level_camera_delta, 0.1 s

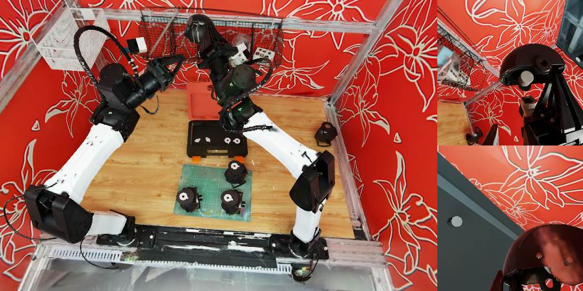R -17 341 574, -28 -51 81, -56 77 29, 4. L -99 420 544, 71 -17 68, 27 -83 -49, 23. Camera 897, 2 84 54, 100 -2 0

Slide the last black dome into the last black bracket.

R506489491501500502496 L501489515500494496499
